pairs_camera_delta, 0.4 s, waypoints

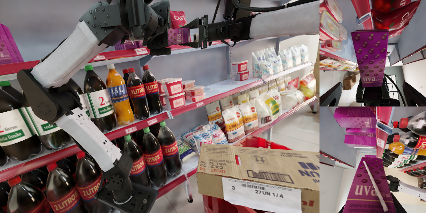R 83 -263 483, -96 0 27, 10 94 33, 46. L 22 -243 433, 35 -31 88, -7 -95 -30, 91. Camera 813, -19 -94 -28

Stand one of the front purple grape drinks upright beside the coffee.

R: position x=+0 y=+2 z=+1 rotation rx=-0.1 ry=+0.0 rz=-0.1 grip=-26 | L: position x=-3 y=+0 z=-1 rotation rx=+0.2 ry=-2.1 rz=+0.4 grip=+1
